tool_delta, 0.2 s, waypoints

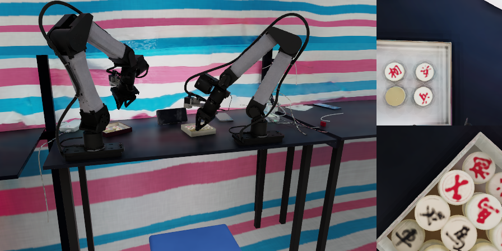R 46 345 1118, -45 87 19, 39 0 92, 26. L -281 260 1150, -30 83 46, 74 -11 67, 31. Camera 377, 0 29 96, 100 0 0

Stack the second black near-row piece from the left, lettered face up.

R502500498500501500492 L500500500500500500499
